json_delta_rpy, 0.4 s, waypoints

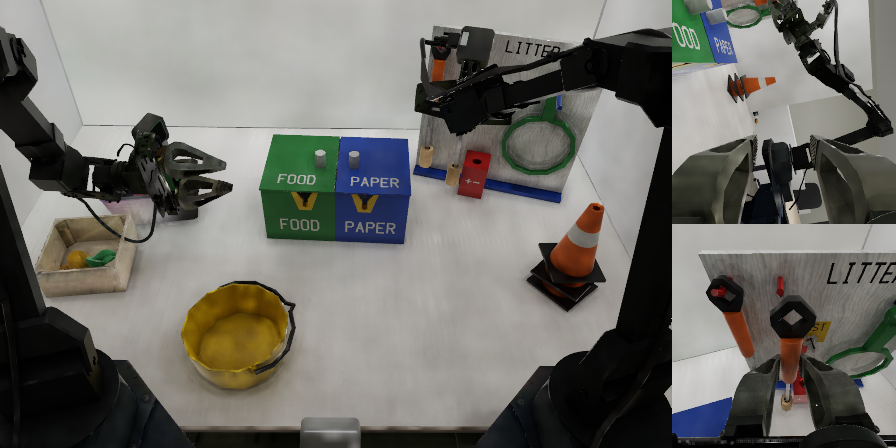R 538 -229 227, 87 -30 -40, -32 -95 1, 20. L 331 168 219, 0 -100 0, -21 0 98, 43. Camera -257 -6 697, 72 1 -70, 1 -100 0

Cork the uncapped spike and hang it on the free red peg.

{"right": {"position": {"x": 4.2, "y": 6.9, "z": 7.0}, "rotation": {"roll": 0.6, "pitch": -1.1, "yaw": 0.3}, "grip": 0.00}, "left": {"position": {"x": -0.2, "y": 0.0, "z": -0.1}, "grip": 0.66}}
